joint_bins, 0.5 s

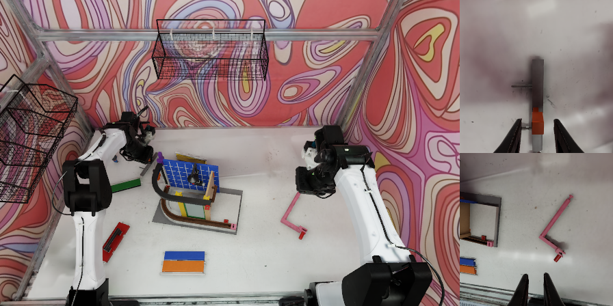R joints 1 80 81 -76 -9 4, 280 -275 220, 28 18 -94, -1 -98 -19, 13. L joints -2 140 122 -57 6 19, 534 273 41, 25 -10 -96, -35 -94 1, 32. Camera -120 -59 872, 64 -1 -77, -1 -100 0

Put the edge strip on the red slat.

128 128 128 128 128 128 41 129 128 128 128 128 129 95
